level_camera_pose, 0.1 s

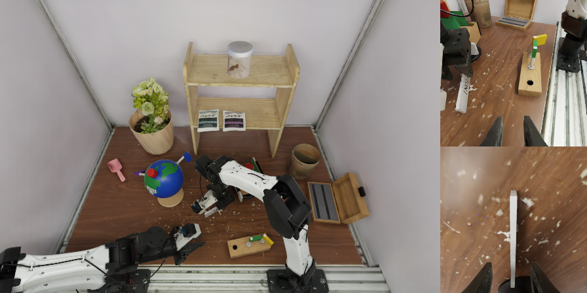R -1 824 389, 2 100 -1, -53 2 85, 40. L -68 763 226, 85 43 31, 34 1 -94, 25. Camera 883, 0 77 64, 100 0 0
R500706347502600499447502585040 L483691307585543531534501406025

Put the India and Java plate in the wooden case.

R498710348500600500447500585040 L483691307585543531534501406026
